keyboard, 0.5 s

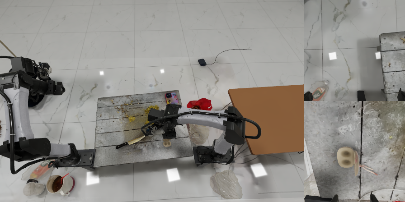R 84 845 280, 2 100 -4, -12 5 99, 32. L -491 654 448, -1 89 46, 100 0 2, 92. Camera 956, 0 86 51, 100 0 0

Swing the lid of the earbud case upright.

esc
